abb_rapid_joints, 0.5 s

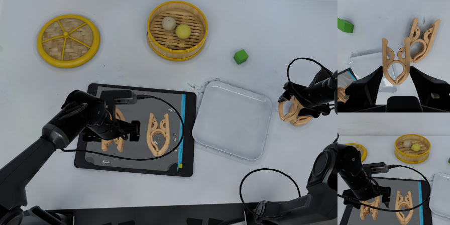R joints -26 95 -72 13 66 3, 320 -400 92, 10 16 -98, -52 -83 -19, 68. L joints -33 85 -61 -9 65 -25, 225 120 108, -3 -18 -98, 5 98 -19, 99. Camera 3 26 901, 34 -6 -94, -3 -100 5
T_ROB_R: MoveAbsJ [-26.5,95.1,-72.2,13.2,66.0,3.1], vmax, fine, tool0;
T_ROB_R: g_MoveTo 68.1;
T_ROB_L: MoveAbsJ [-33.0,84.9,-61.2,-9.0,65.0,-24.5], vmax, fine, tool0;
T_ROB_L: g_MoveTo 99.1;

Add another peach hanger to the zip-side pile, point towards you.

T_ROB_R: MoveAbsJ [-23.0,87.5,-66.6,26.1,69.3,-2.5], vmax, fine, tool0;
T_ROB_R: g_MoveTo 61.6;
T_ROB_L: MoveAbsJ [-31.6,80.6,-60.9,-21.9,66.2,-17.3], vmax, fine, tool0;
T_ROB_L: g_MoveTo 99.8;
